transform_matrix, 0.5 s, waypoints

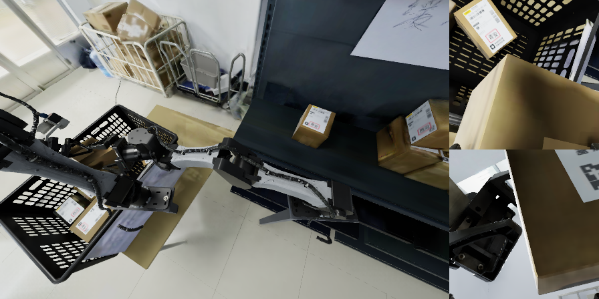R 106 439 124, -20 98 6, -41 -2 -91, 89. L 132 532 111, 38 -33 -87, -5 -94 34, 86. Camera -84 -4 552, 48 5 -88, 5 -100 -3
right matrix: 0.889 -0.412 -0.199 0.106 0.208 -0.024 0.978 0.439 -0.408 -0.911 0.064 0.124; gripper: 0.089
left matrix: 0.925 -0.050 0.377 0.132 0.083 -0.941 -0.329 0.532 0.371 0.335 -0.866 0.111; gripper: 0.086

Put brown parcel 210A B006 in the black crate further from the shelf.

right matrix: 0.898 -0.400 -0.181 0.109 0.214 0.038 0.976 0.437 -0.384 -0.916 0.120 0.148
left matrix: 0.950 -0.053 0.309 0.121 0.049 -0.949 -0.312 0.541 0.309 0.311 -0.899 0.091; gripper: 0.085
